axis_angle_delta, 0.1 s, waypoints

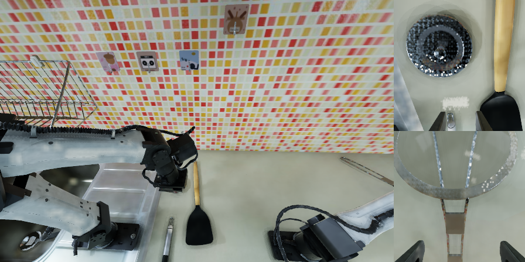R 131 -731 108, -21 -6 -98, -32 95 1, 79. L 133 93 76, -2 -11 -99, -4 -99 12, 30. Camera -80 -4 565, 73 6 -68, 5 -100 -3

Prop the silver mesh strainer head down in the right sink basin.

right position: 0.2 0.0 -0.2; rotation: 0.70 -0.55 0.45 0.5; gripper: 8.0
left position: 3.6 1.4 0.2; rotation: 0.77 -0.06 -0.64 5.3; gripper: 3.0
